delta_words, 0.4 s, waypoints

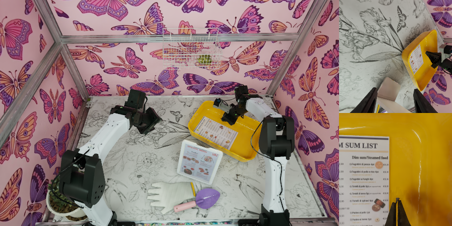R 297 873 645, -33 91 26, 54 -4 84, 0. L -55 720 507, 50 78 38, 69 -62 38, 51. Camera 911, 0 79 62, 100 0 0

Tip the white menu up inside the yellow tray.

R left 5 down 23 away 8 tipaway 0 L up 1 cw 1 close 1
